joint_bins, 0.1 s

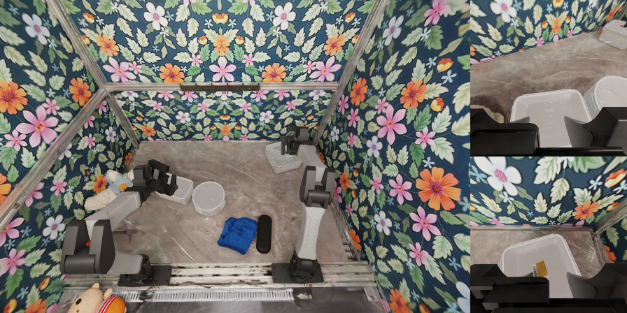R joints -8 130 108 -22 -6 -6, 579 -370 91, 72 1 -69, 1 -100 0, 74. L joints 1 83 45 -4 20 17, 369 261 94, 71 -34 -62, -43 -90 0, 74. Camera -115 -54 906, 63 -1 -77, -1 -100 0

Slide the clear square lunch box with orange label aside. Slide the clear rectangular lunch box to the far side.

123 134 138 125 124 125 255 123 140 136 136 123 122 255
